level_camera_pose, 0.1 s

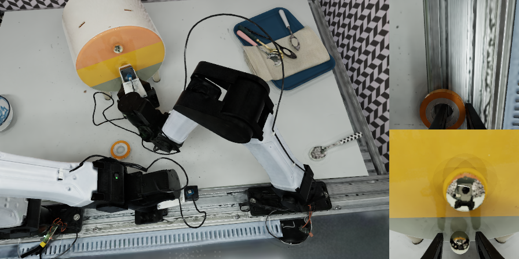R -185 649 440, -39 26 88, 91 0 41, 43. L -84 699 117, 29 96 4, 10 1 -99, 22. Camera 713, -1 91 42, 100 1 0
R454662360461526588591500541043 L479675279529596504510501401022

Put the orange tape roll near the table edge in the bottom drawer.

R455664360461527588591499541037 L479675279528596503509500400016
